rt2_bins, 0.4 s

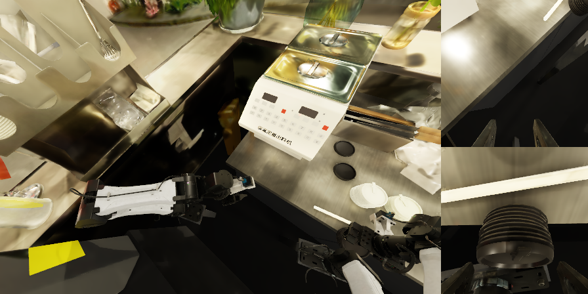R 84 -381 62, -10 5 -99, -32 -95 -1, 93. L 141 49 128, 30 -62 -73, -90 -44 0, 42. Camera 34 15 729, 40 27 -88, 30 -94 -15

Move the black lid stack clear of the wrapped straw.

0 128 128 128 128 128 128 0 128 128 128 128 128 128 141
